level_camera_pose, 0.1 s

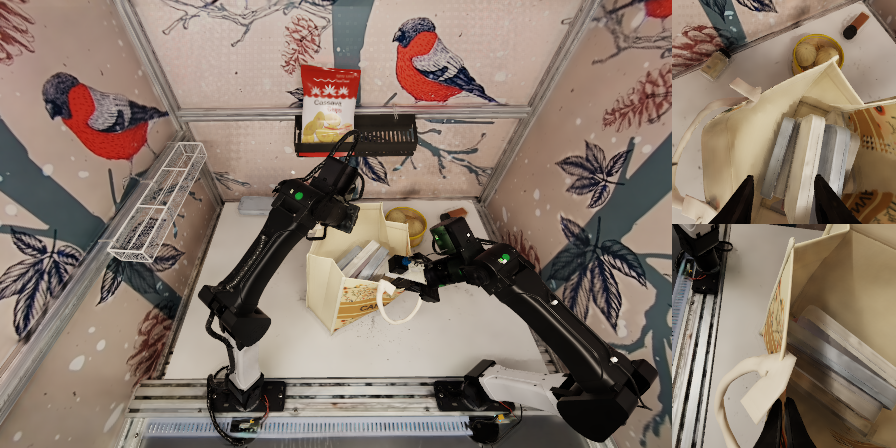R 139 610 314, -70 70 10, 3 -12 99, 5. L 18 544 477, 29 79 54, 89 -2 -45, 42. Camera 887, -1 77 64, 100 1 0
R535653328430570510503488599005 L505636369529579554589498455042

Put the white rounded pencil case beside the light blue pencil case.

R535653328430570511503488599000 L508646365521587544583507445043
